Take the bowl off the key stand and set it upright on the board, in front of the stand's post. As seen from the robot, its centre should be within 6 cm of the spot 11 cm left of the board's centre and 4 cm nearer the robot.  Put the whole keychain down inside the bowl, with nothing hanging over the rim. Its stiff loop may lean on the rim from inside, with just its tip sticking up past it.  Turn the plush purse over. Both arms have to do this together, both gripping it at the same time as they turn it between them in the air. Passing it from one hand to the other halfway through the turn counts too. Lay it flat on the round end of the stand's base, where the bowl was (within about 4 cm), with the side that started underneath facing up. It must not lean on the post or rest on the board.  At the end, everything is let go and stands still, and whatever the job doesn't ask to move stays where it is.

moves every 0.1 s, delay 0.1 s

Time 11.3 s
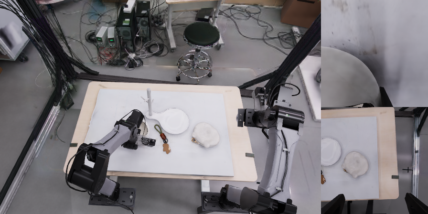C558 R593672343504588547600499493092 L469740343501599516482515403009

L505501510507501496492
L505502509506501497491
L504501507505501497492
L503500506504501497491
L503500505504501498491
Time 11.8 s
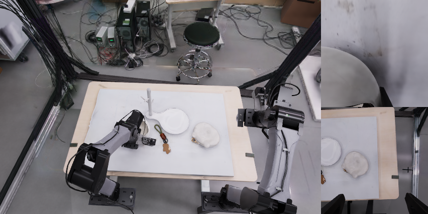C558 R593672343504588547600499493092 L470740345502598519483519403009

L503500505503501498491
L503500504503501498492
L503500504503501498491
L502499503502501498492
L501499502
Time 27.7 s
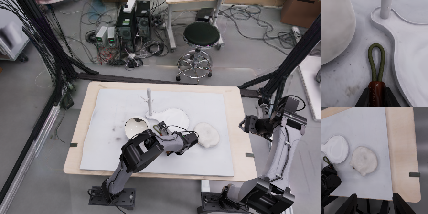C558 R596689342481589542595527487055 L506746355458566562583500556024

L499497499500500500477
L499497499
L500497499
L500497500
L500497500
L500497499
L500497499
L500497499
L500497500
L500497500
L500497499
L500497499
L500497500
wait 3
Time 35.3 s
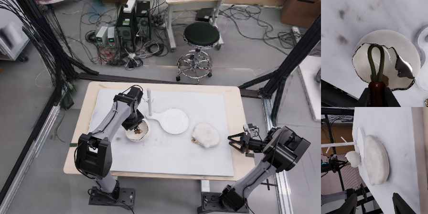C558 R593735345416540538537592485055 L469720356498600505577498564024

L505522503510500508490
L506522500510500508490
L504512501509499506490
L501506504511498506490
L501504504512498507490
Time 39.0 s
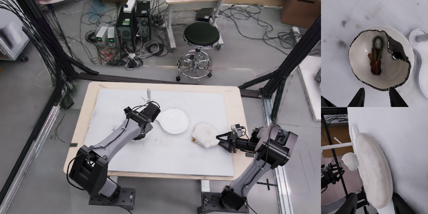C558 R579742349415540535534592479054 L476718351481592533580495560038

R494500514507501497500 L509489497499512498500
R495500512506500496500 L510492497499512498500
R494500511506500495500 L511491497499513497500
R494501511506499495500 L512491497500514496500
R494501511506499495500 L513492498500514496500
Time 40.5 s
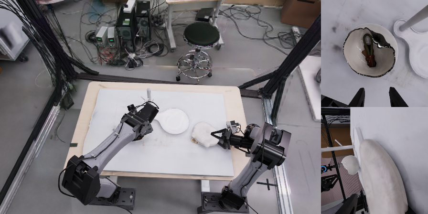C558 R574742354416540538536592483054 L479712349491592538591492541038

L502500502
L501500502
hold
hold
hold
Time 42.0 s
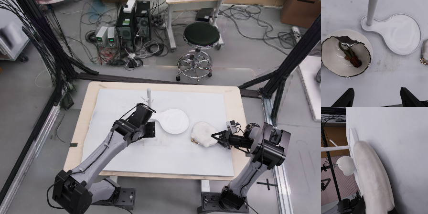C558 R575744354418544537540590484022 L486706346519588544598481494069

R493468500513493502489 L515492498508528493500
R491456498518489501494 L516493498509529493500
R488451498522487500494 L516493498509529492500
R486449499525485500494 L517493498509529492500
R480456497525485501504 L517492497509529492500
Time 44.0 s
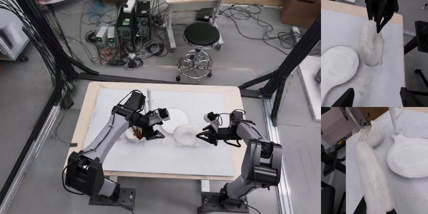C558 R547718346410540517533539586020 L505700343574567497507488401069

R475473496526486503500 L502492489497511495500
R477475496525487503500 L502493491496507495500
R481478497520489504500 L501494492495503496500
R484482497517490503500 L501494493494502496500
R487485498514492503500 L500494494494501496500
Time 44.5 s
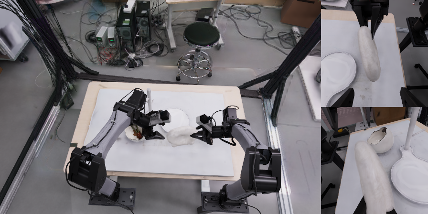C558 R539712344409539512519513597020 L506699341575566491496491400069

R487484498514492503500 L500494494494501496500
R488483498513492503500 L500495496495500497500
R489484499512493504500 L500496498496500498500
R490484499511494504500 L500498499
R490483500512494504500
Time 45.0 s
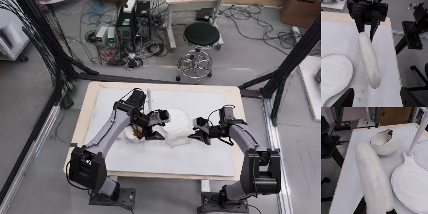C558 R536711343409540510512503599020 L506697340577563487494487401069

R491483500510495504500
R493485500507495504500
R494487500505496504500
R495487501505497505500
R495486501504497505500
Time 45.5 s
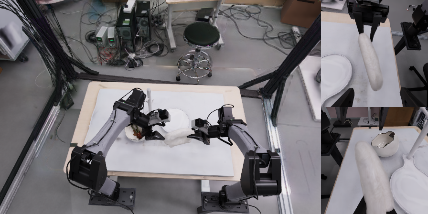C558 R535711342409541509509497600020 L506697339577562486494485401069

R495486501504497505500
R495487501504498505500
R496487502503498505500
R497489502502499504500
R498491502502499503500
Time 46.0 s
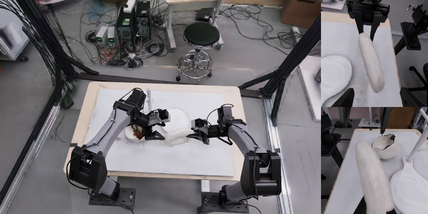C558 R534709342408539509507494600020 L506697339577562486494485401069

R499496500
hold
hold
hold
L504504501
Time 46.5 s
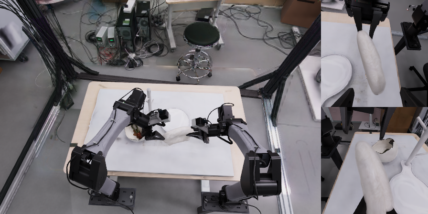C558 R534707343407537509506493600020 L506697339577562486494485401069

L509508502
L517515503
L522520503
L523523501
L516519502
L513516504
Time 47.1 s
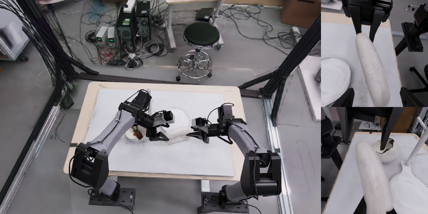C558 R534707343407537509506493600020 L511701340577562485493485401069

L513514504
L513516502
L512516501
L511515500
L511514500
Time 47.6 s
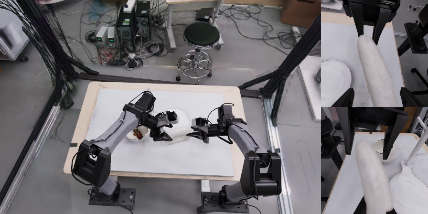C558 R534707343407537509506493600020 L515704341577562486494485401069

L511514500
L510514500
L507512500
L505510499
L503509499
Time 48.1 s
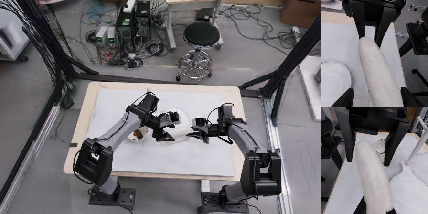C558 R534707343407537508506493600020 L518706341577562486494485401069

L503509498
L503509497
L503509497
L502507498
L502503500
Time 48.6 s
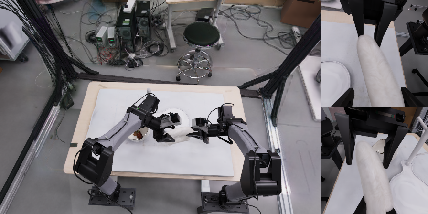C558 R534707343407537508506493600020 L518708341577562486494485401069

hold
hold
hold
L500501499500500500494
L500501499500500500494
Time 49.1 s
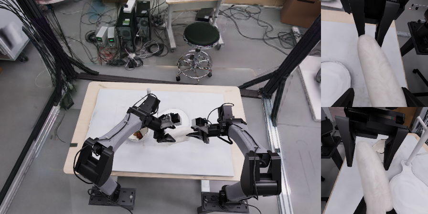C558 R534707343407537508506493600020 L519708341577563487495485401068

L501501500500500500488
L501500500500500500488
L501500501501500500488
L501500501500500500488
L501500501500500500488
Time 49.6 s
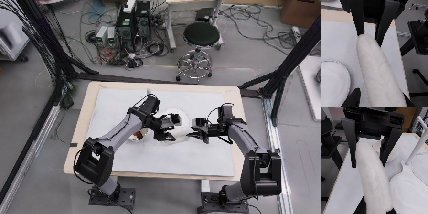C558 R534707343407537509506493600020 L519709341577563487495485401048

L502501500500500500488
L501501501500500500488
L500500502500500500488
L500500502501499500488
L500499503501499500488
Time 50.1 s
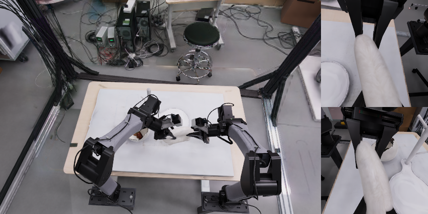C558 R534708343408538509507493600020 L519709340576563486495485401029

R499498500 L501499502501500499488
R498497500 L501497500500501498488
R498497501 L502497497499502498488
R498497501 L503497496499502498488
R498498501 L503497495498502498494
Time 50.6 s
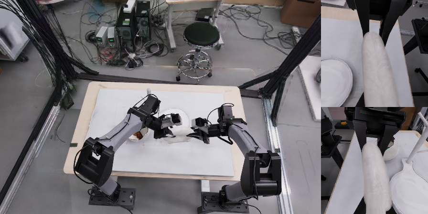C558 R534708342408539508507495600019 L519710342575565489497487401023

R499498500 L503497495498502498494
R499498500 L503497495498502498494
R499498500 L503497496498502498504
R499498500 L503497496498502498500
R499498500501499501536 L503497496498502498500
R499498501502499501536 L502497496
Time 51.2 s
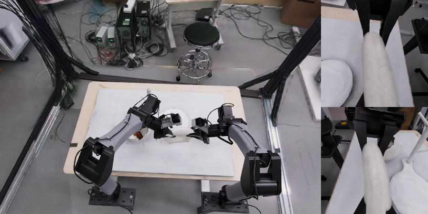C558 R534708342408538508507495600027 L519710342576564489497486401022

R500501501501500500520 L501497497
R502504502 L496499504502498502500
R503505502498502497500 L496500505503498502500
R503506501498502497500 L496500505503498503500
R507504501496503498500 L496500505503498502500
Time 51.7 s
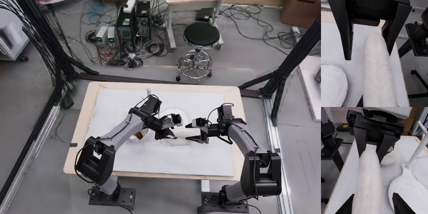C558 R533706342406534507505492600054 L520709340578561484493483402021

R512503501494505498500 L496500505503498502500
R522500499488508500500 L496501507505497504500
R531496499484512502500 L497502508507496505500
R534494496480514504500 L499503512513494508500
R530493491478513506500 L499504516517492510500
R524494486476512508500 L501505519521491512504
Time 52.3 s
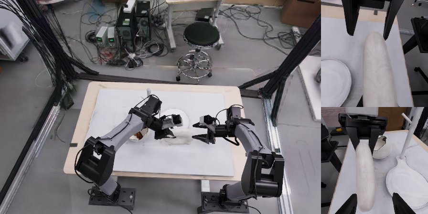C558 R543706344408535516518503598054 L520711342574567490496489401021

R521494485476512509500 L500507523523489512500
R518495485476512509500 L499511526524487513500
R516497484476512509500 L498511528525486513500
R511499484478510509500 L498508530526485513500
R507501483479508508500 L498505532527485512500
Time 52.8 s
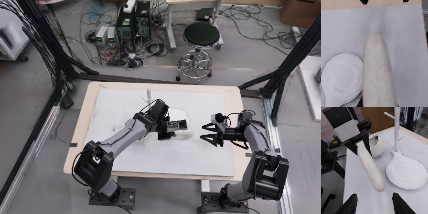C558 R552704342409532525532521592054 L521715345561578512503513401021

R502501485482505507500 L497503533528485511500
R500501487485503506500 L497502534528485511500
R498501488487502506500 L497501534529484511500
R499501489488502505500 L498500535529484510500
R499501490489502505500 L497502535529484511500
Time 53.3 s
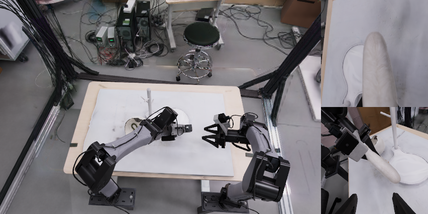C558 R553704341409531526535528589054 L522718351546580539507540409020

R499501490489502505500 L496505535528484511500
R499502491490502504500 L496508535528484512500
R498502493492501503500 L496509533528485512500
R499501496495501502500 L495506533529485512500
L495503533529485512500
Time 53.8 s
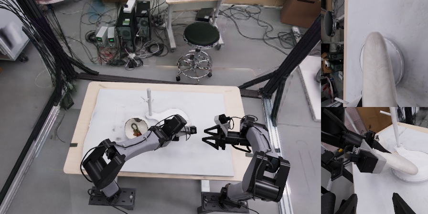C558 R553704339408530525535537586054 L523722358528572564507565424020

L495501532530485511500
L495500530530485511500
L494500528529485510500
L493500527529485510500
L492503525525487507500
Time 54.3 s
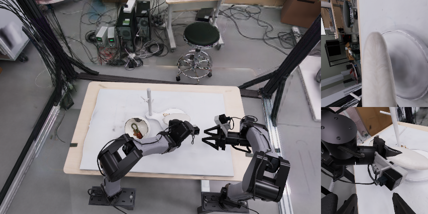C558 R553704338408529525535539585054 L524727366511555583500583445020

L492505521521488504500
L492502515516490501500
L492502512513492499500
L492503509511493498500
L491505508509493498500
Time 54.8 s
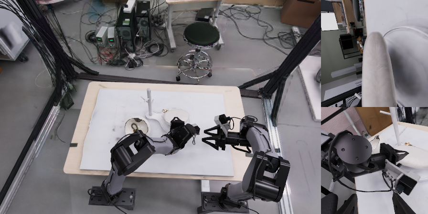C558 R553704338408529525535539585054 L525731372503542591497591458020

L490508507507493498500
L489508506506494498500
L490506505506494498500
L489506506506494498500
L488508506506494498500
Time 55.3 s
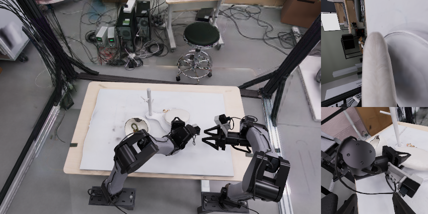C558 R553704338408529525535539585054 L526733373504540591497591460020

L488508506506494499500
L487506505505493499500
L487503505505493498500
L487501505505493498500
L486501505505493498500
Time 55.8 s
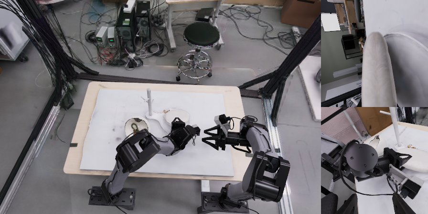C558 R553704338408529525535539585054 L526735373504540592496592460020

L487501505505493498500
L488501504505494498500
L492500503504495498500
L496498501503497497500
L500496501502499497500
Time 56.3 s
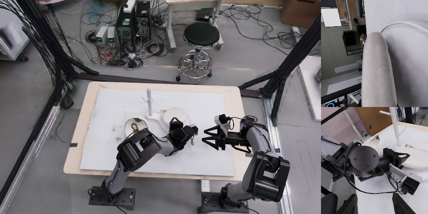C558 R553704338408529525535539585054 L523736374499537593498593463020

L500498500
hold
hold
L501500499500500500524
L501500498500500500524
